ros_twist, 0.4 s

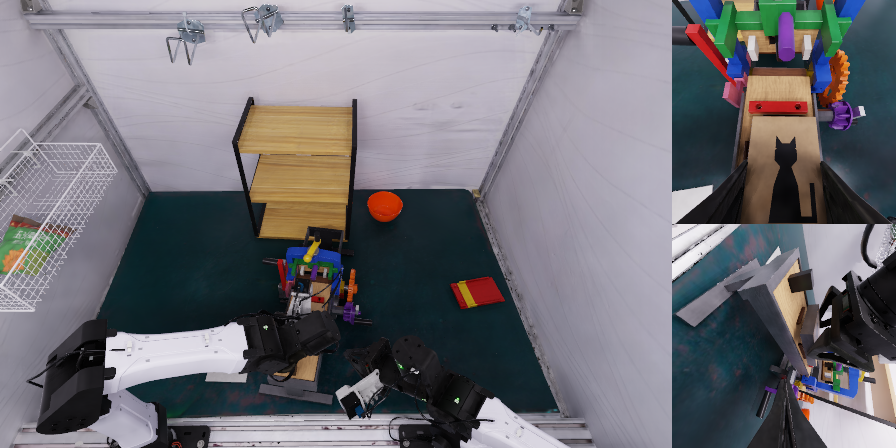R 149 -100 116, 49 74 -45, 40 27 88, 0. L 215 0 126, 67 -13 -73, -17 -98 2, 68. Camera -139 -67 873, 66 0 -75, -1 -100 0

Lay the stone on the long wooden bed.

right_twist: {linear: {x: 0.000, y: 0.000, z: -0.001}, angular: {x: 0.00, y: 0.00, z: 0.00}}
right_gripper: {position: 0.000}
left_twist: {linear: {x: -0.001, y: 0.001, z: -0.002}, angular: {x: 0.00, y: 0.00, z: -0.01}}
left_gripper: {position: 0.027}
